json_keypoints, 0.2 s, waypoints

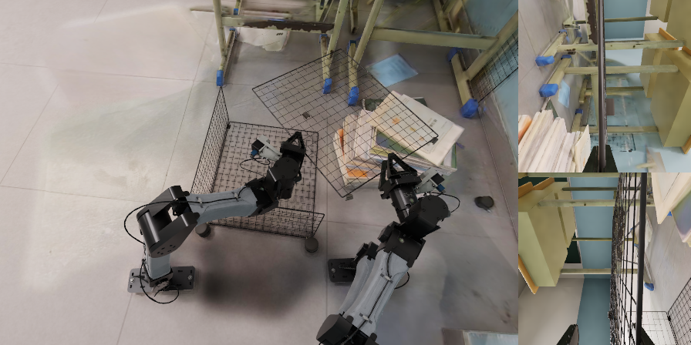R 237 -350 293, 100 9 1, 1 -1 -100, 40. L 339 -117 278, 94 -34 -2, 1 -2 100, 3. Camera -128 19 960, 46 -3 -89, -5 -100 0
{"right": {"points": [117.1, -361.1, 292.1, 236.2, -349.5, 323.3, 237.0, -350.3, 263.6]}, "left": {"points": [226.3, -76.2, 280.6, 339.3, -117.2, 289.9, 338.9, -116.8, 266.5]}}

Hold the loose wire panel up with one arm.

{"right": {"points": [108.9, -365.5, 287.4, 228.2, -350.4, 322.8, 227.7, -350.6, 250.5]}, "left": {"points": [225.9, -72.4, 282.8, 338.6, -113.9, 291.4, 338.4, -113.7, 271.4]}}
